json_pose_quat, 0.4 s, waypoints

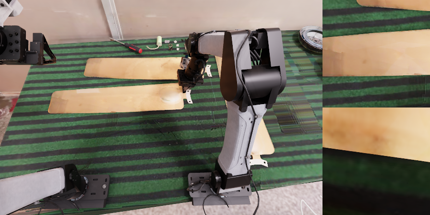R 387 -150 14, -5 18 -98, 7 -98 -19, 0. L 276 272 309, 43 0 -90, 0 -100 0, 95. Camera -5 -33 587, 46 -2 -89, -2 -100 1
{"right": {"position": [0.387, -0.150, 0.014], "rotation": [0.093, -0.995, -0.039, 0.023], "gripper": 0.000}, "left": {"position": [0.276, 0.272, 0.309], "rotation": [0.000, -0.975, 0.002, -0.223], "gripper": 0.095}}

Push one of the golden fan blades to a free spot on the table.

{"right": {"position": [0.385, -0.094, 0.021], "rotation": [0.088, -0.996, -0.015, 0.005]}}
